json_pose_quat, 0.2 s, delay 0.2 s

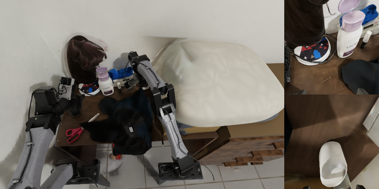R 508 -93 69, 23 -19 -95, 92 37 15, 49. L 319 240 229, 82 -21 -53, -26 -97 -1, 57. Camera -95 -48 849, 55 -3 -83, -4 -100 1
{"right": {"position": [0.508, -0.093, 0.069], "rotation": [0.152, 0.562, 0.813, -0.014], "gripper": 0.049}, "left": {"position": [0.319, 0.240, 0.229], "rotation": [0.060, 0.868, -0.115, 0.480], "gripper": 0.057}}

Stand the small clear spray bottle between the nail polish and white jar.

{"right": {"position": [0.485, -0.096, 0.103], "rotation": [0.149, 0.579, 0.802, 0.007], "gripper": 0.050}, "left": {"position": [0.348, 0.198, 0.220], "rotation": [0.086, 0.861, -0.161, 0.475], "gripper": 0.056}}
